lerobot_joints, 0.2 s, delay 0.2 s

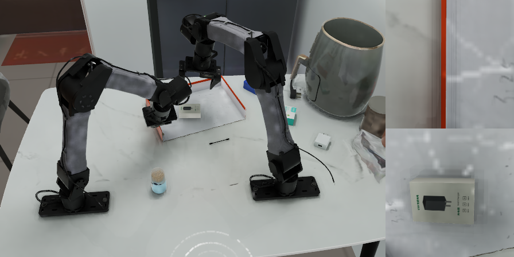R joints 31 115 108 -71 -2 36, 365 -82 142, 14 14 -98, -8 -99 -15, 92. L joints -54 106 67 -37 -29 -65, 295 60 47, 53 13 -84, 25 -97 1, 19. Camera -735 3 967, 73 -4 -68, -8 -100 -2
{"right_j1.pos": 30.8, "right_j2.pos": 114.9, "right_j3.pos": 107.9, "right_j4.pos": -71.1, "right_j5.pos": -2.1, "right_j6.pos": 36.0, "right_grip.pos": 100, "left_j1.pos": -53.5, "left_j2.pos": 106.1, "left_j3.pos": 67.5, "left_j4.pos": -36.8, "left_j5.pos": -29.4, "left_j6.pos": -65.0, "left_grip.pos": 21}

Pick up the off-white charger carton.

{"right_j1.pos": 31.5, "right_j2.pos": 125.6, "right_j3.pos": 110.4, "right_j4.pos": -71.7, "right_j5.pos": -3.0, "right_j6.pos": 37.9, "right_grip.pos": 100, "left_j1.pos": -59.3, "left_j2.pos": 107.3, "left_j3.pos": 62.3, "left_j4.pos": -30.0, "left_j5.pos": -36.9, "left_j6.pos": -68.1, "left_grip.pos": 44}
